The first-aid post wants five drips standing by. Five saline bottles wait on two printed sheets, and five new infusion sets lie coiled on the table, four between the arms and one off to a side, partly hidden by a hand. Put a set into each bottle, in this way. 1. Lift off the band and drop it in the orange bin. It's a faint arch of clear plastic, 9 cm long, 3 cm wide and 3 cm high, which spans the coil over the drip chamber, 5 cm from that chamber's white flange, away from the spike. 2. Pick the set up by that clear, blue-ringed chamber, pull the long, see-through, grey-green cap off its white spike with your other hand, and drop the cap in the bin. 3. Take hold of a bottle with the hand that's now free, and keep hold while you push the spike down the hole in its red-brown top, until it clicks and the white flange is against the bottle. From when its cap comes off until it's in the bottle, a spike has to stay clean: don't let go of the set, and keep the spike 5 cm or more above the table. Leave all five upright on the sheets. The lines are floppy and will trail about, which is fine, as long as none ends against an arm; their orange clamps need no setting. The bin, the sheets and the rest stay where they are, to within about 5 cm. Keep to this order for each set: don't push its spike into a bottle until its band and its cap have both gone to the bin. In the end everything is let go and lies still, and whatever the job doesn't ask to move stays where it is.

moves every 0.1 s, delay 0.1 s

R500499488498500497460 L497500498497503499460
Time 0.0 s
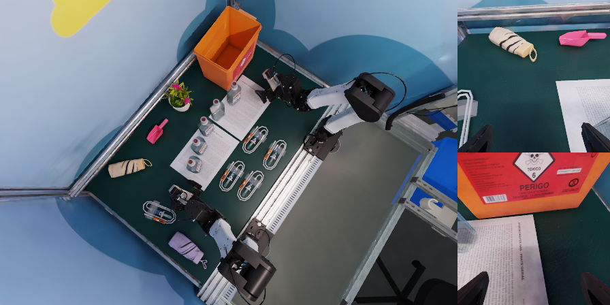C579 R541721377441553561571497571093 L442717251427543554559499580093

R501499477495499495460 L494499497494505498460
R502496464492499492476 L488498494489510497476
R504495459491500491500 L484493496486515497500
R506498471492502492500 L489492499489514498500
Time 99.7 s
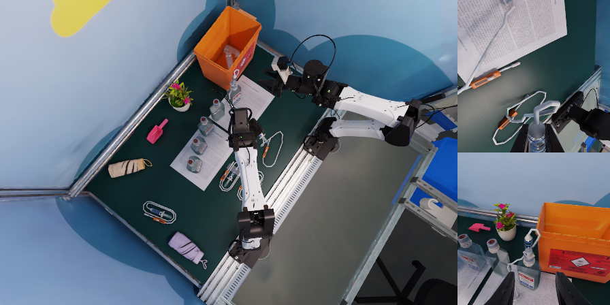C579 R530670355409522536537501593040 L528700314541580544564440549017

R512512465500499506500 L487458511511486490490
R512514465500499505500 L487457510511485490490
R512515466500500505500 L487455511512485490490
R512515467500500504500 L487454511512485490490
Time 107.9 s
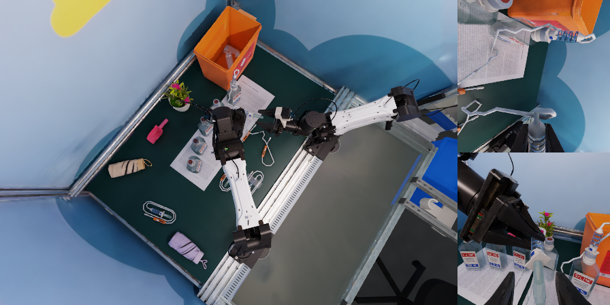C579 R527677318403501525525499597040 L512679325533558575514419557017

R501501503500501500486
R501501503500501500474
R501501502500500500481
R501501501500500500491
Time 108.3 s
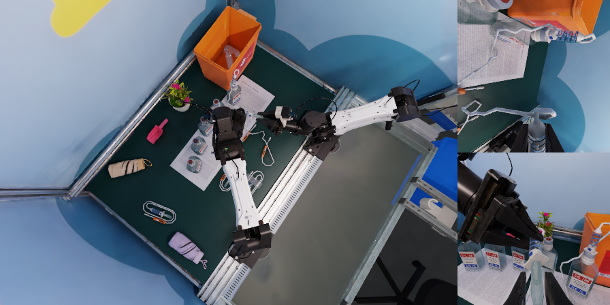C579 R527677319403501526526500597014 L512679325533558575514419557017

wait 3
R501501500 L488500504501495504490
R502501499 L475499507502491508490
R503501499 L464497510503487511490
R505502499 L451495513505482514490
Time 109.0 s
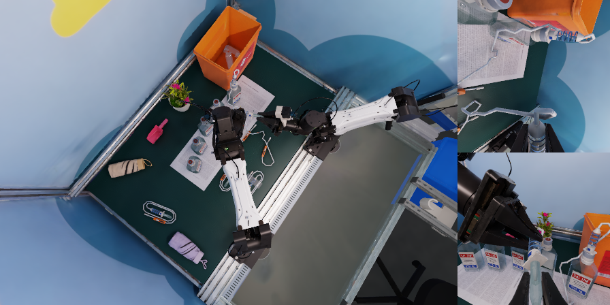C579 R527677319403501526526500597011 L512678325533558575514419556017

R507503497 L446496514505481514490
R508504496 L441497514504481515490
R512503496 L442498513504483513490
R514505493 L460500509502490508490
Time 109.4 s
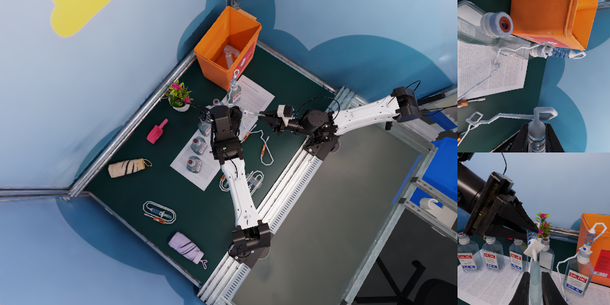C579 R529675320404500527527500596011 L504677327521558579515419556017

R520510492501499497500 L484502506501499502490
R524514491501500496500 L495501506501504499490
R513512505501501495500 L496500503502506502490
R499510518501502494500 L495499501503506505490
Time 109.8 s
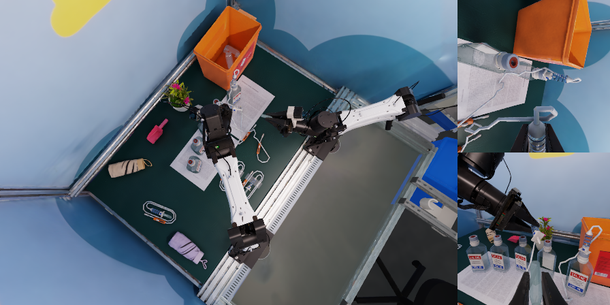C579 R536672316403494524524503597011 L496678329515558580516418556017

R486508531502503493500 L494497500504506509490
R479502531501499493500 L494495500506507512490
R477491528500496497500 L493492501507507514490
R482490514500494499500 L494493501507505512490
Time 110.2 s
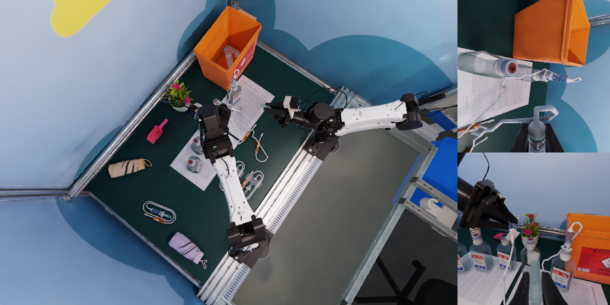C579 R533674330406501533533500594011 L494677329514557581524419553017

R482490512500493500500 L492493500507505512490
R481488516500494501500 L491492499507505513490
R478482528501496502500 L490490498508505515490
R482483518501496503500 L492490498508504513490
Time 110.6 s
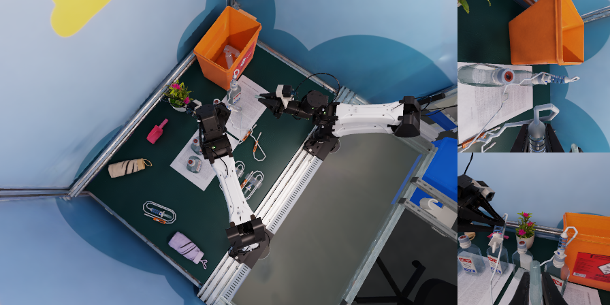C579 R528673338406505533533500595011 L492677330513555583536420548017

R482483516501495503500 L492489498508504513490
R481483519501495503500 L492484498509504515490
R477482530501497502500 L490480498511505517490
R482487521502497502500 L492481497510503514490
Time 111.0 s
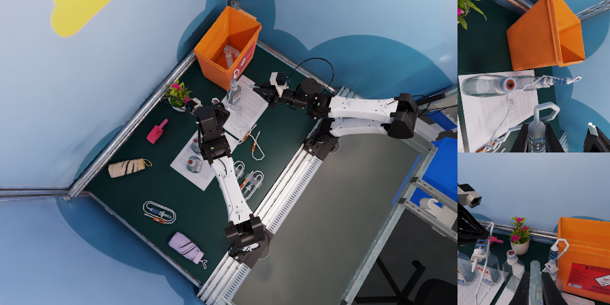C579 R523670348406505532532501595011 L490677331511553584547422543017

R482488519502496502500 L492481497510503514490
R481489523502496502500 L493481498510504515490
R477487533502498501500 L492481499511505516490
R482490523502498502500 L493483498509503513490
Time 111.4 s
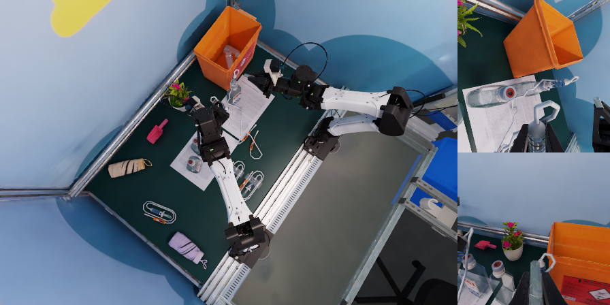C579 R517668357406506533533501595011 L489676331509549587557426536017

R482491521502497502500 L494483499510504514490
R481493525502497501500 L495482500510504515490
R476493535 L494482501511505517490
R482495525 L495482499510503514490
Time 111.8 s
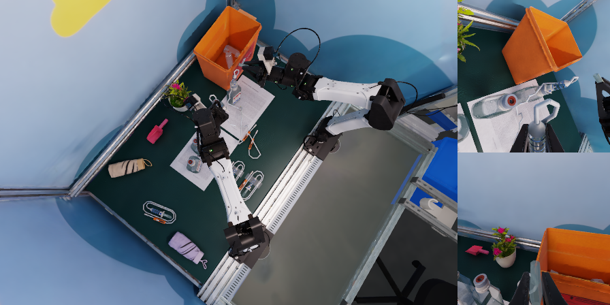C579 R512666367406506533533502594011 L487675332508546589567432530017

R482498523502498500500 L495483500510503514490
R481498525 L496484501510504515490
R476498535 L495483502512505517490
R482502526501499500500 L496485501510504513490
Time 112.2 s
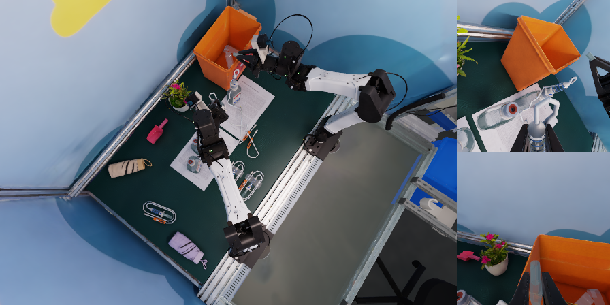C579 R507664377406505533533502594011 L486674333506541591575438523017

R482504525501499499500 L496488501510504513490
R481503527 L498488503510504514490
R477502536501500499500 L499490505511505516490
R483508527 L499491503509504513490
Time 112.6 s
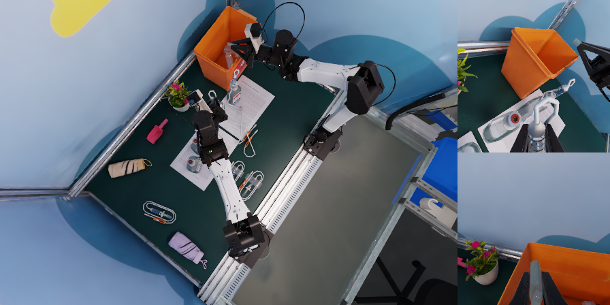C579 R502663387406504534534501594011 L485672335505536593583447516017

R483512526 L500494505508505513490
R482512526500499497500 L501497506508505513490
R480510530 L501500507508505513490
R482514528499500497500 L502504507507505512490
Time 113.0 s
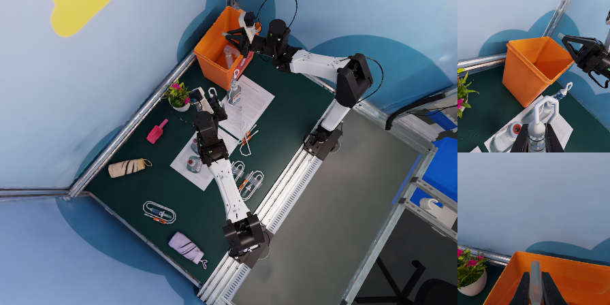C579 R497662397406503535535501594011 L485669336504530595589456509017

R487515516499499497500 L502507505504504508490
R492513507499499497500 L503508508506505512490
R495512502499498497500 L503507511508507516490
R496510501499499497500 L504508513510508520490
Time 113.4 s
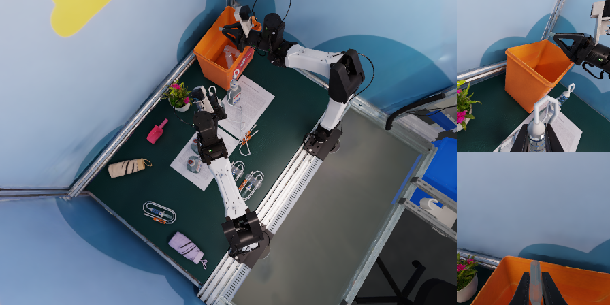C579 R494663402406504535535501594011 L484669338504526597594465505017

R496510502 L505508513509509519490
R496510502 L506505511509508518490
R496510502 L507502510509508517490
R497509501 L507500509510508516490
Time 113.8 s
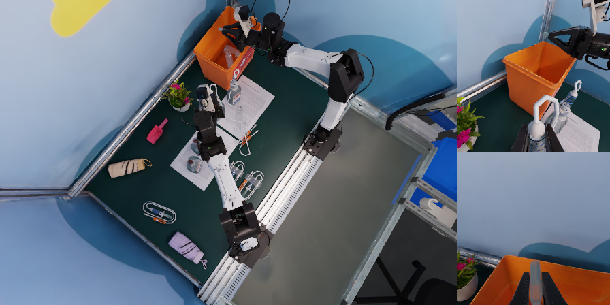C579 R494664402406506535535501594011 L483672342506521598598481498017

R498505500 L508499510510508516490
L508499508508507513490
R499498499 L507498505506505509490
R500498499 L507495503505504506490
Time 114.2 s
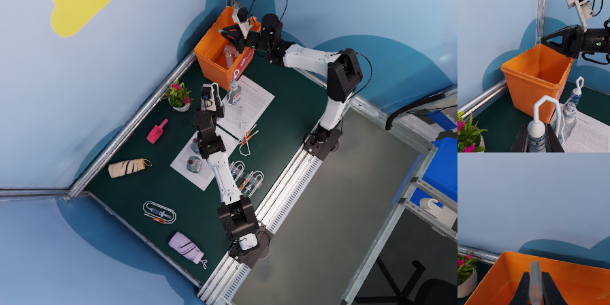C579 R493666403406507535535501594011 L484673345508517598600494492017

R499498499 L506493502505503504490
L506494502504503502490
L506495502504503502490
L506497502503503501490
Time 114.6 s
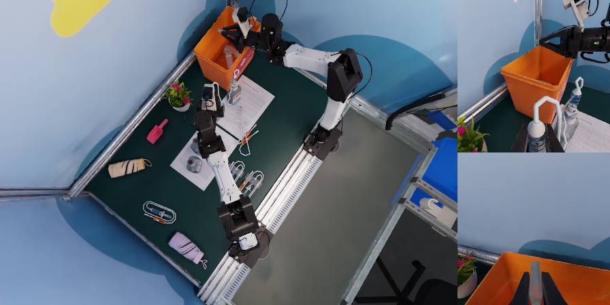C579 R493666403406507535535501594011 L484672345509515598600498491017

L505500501
L503502500
L500503500
L499504499
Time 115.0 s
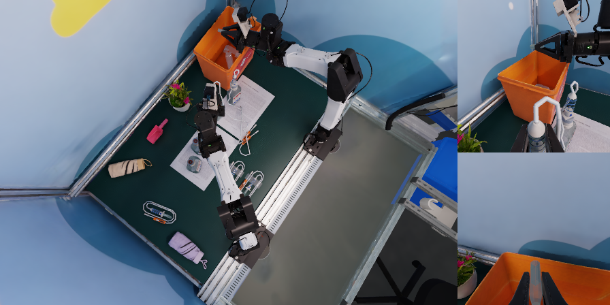C579 R493666403406507535535500594011 L486671345511512599599500488017

L499505499
L499504499
L499504499
L499504499
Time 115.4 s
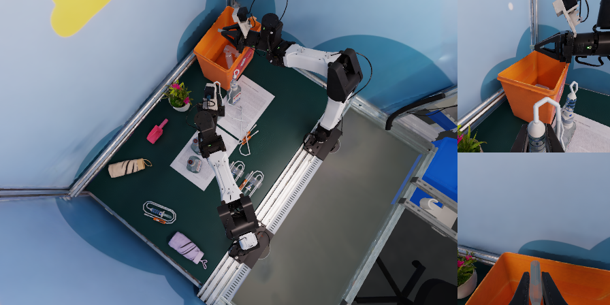C579 R493666403406507535535500594011 L486671345512512599599500488017

L499504499
L499504499
L499502500
hold
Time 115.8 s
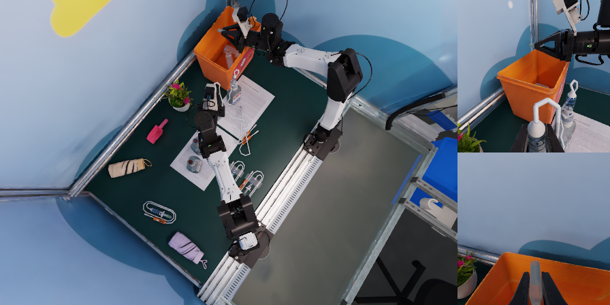C579 R493666403406507535535500594011 L486672345512512599599499488017

hold
hold
hold
hold
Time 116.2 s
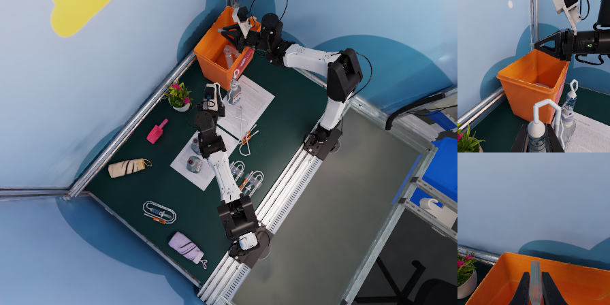C579 R493666403406507535535500594011 L486672345512512599599499488017

hold
hold
hold
hold
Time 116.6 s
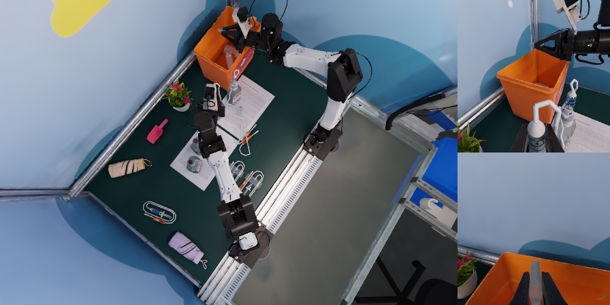C579 R493666403406507535535500594011 L486672345512512599599499488017

hold
hold
hold
hold
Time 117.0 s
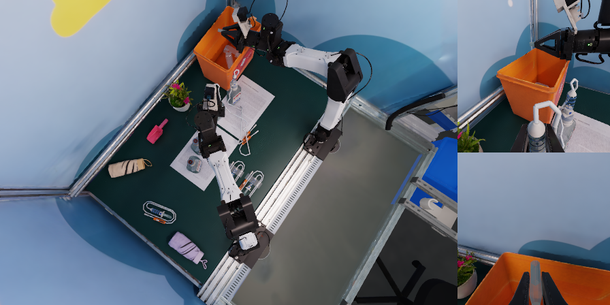C579 R493666403406507535535500594011 L486672345512513598599499488017

hold
hold
hold
hold
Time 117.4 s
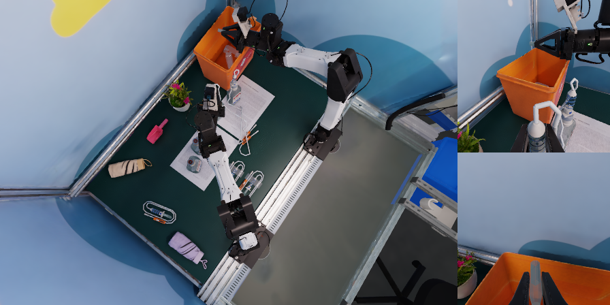C579 R493666403406507535535500594011 L486672345512513598599499488017

hold
hold
hold
hold
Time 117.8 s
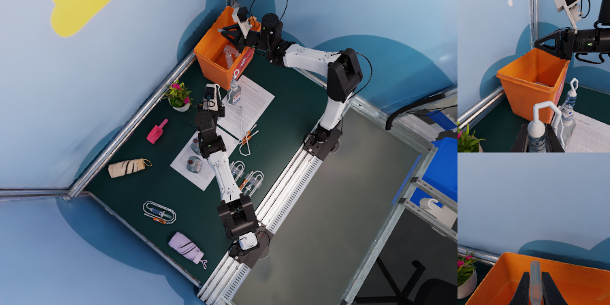C579 R493666403406507535535500594011 L486672345512513598599499488017

hold
hold
hold
hold
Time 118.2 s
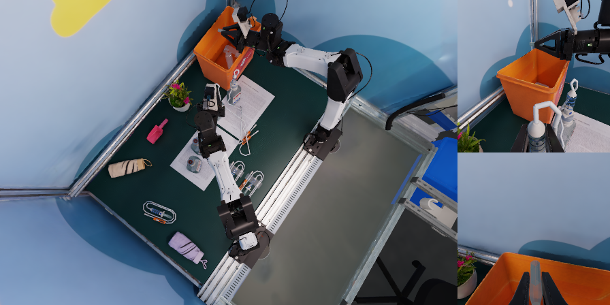C579 R493666403406507535535500594011 L486672345512513598599499488017

hold
hold
hold
hold
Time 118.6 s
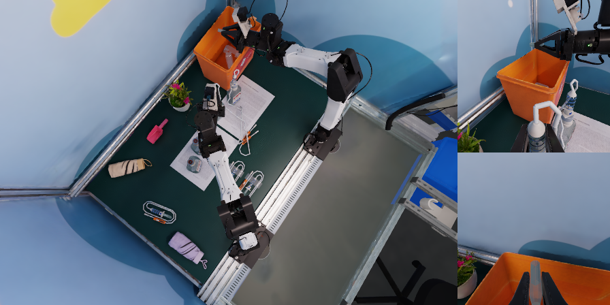C579 R493666403406507535535500594011 L486672345512513599599499488017

hold
hold
hold
hold
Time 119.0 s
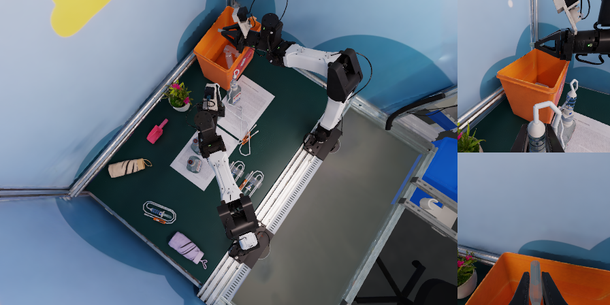C579 R493666403406507535535500594011 L486672345512513599599499488017

hold
hold
hold
hold
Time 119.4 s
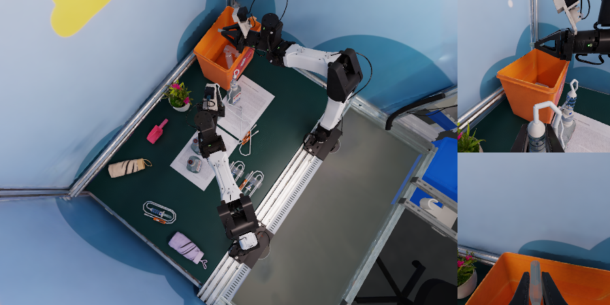C579 R493666403406507535535500594011 L486672345512513599599499488017

hold
hold
hold
hold
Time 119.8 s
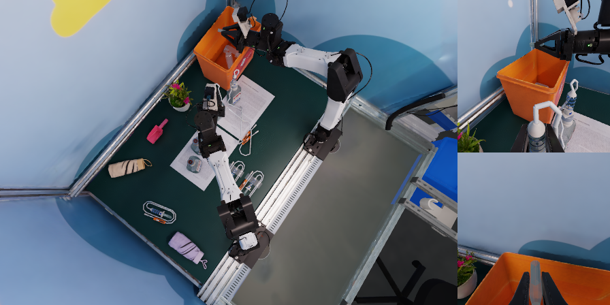C579 R493666403406507535535500594011 L486672345512513599599499488017

hold
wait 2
R500500500500500500534
R500500500500500500534
R500500500500499500521
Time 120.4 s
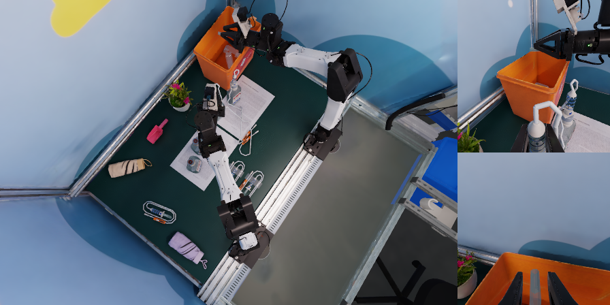C579 R493666403406507535535500594033 L486672345512513599599499488017

hold
hold
hold
hold
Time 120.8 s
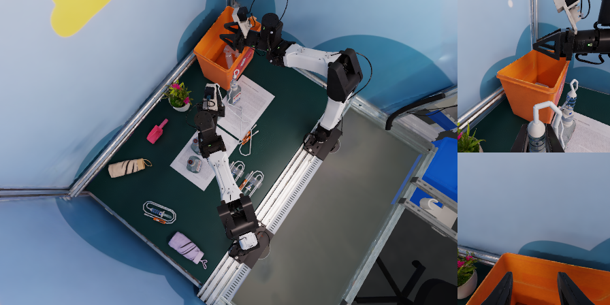C579 R493666403406507534534500594044 L486672345512513599599499488017

R509503493
R518505487
R530506479500498500500
R539499474501498502500
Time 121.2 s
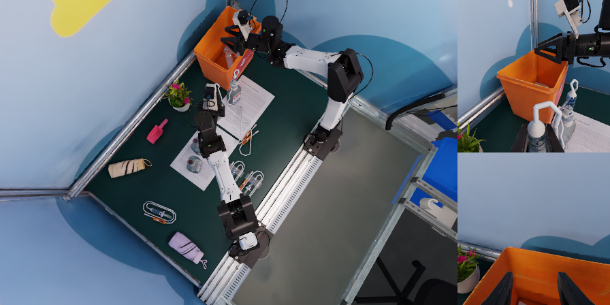C579 R495670400406510533533502594044 L486672345512513599599499488017

R542487474504498504500
R541484472505497505500
R539488471505497505500
R538494471504497504500
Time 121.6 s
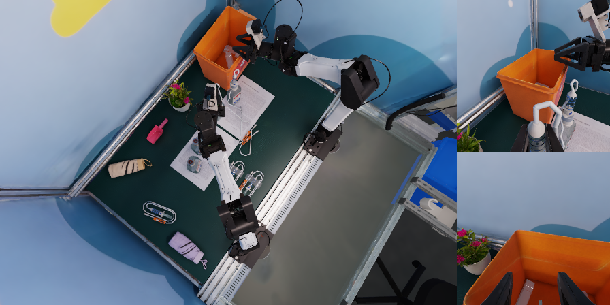C579 R507671393405510531532503595044 L486672345512513599599499488017

R535500468503496503500
R531501465503496503500
R528503463503496503500
R520506460503496502500
